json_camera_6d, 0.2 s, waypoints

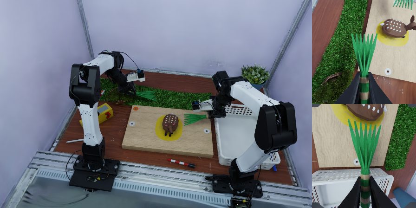R 256 53 1003, -17 53 83, 2 -84 54, 21. L -112 -59 1098, 55 57 60, 8 69 -72, 19. Camera 882, 1 -71 -71
{"right": {"position": [0.256, 0.053, 1.003], "rotation": [-0.986, -0.104, -0.132, 0.017, -0.844, 0.536], "gripper": 0.021}, "left": {"position": [-0.112, -0.059, 1.098], "rotation": [0.830, -0.446, -0.336, 0.076, 0.687, -0.723], "gripper": 0.019}}

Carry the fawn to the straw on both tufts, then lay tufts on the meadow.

{"right": {"position": [0.256, 0.053, 1.003], "rotation": [-0.986, -0.103, -0.132, 0.017, -0.844, 0.537], "gripper": 0.000}, "left": {"position": [-0.066, -0.075, 1.167], "rotation": [0.737, -0.587, -0.336, 0.204, 0.667, -0.717], "gripper": 0.000}}
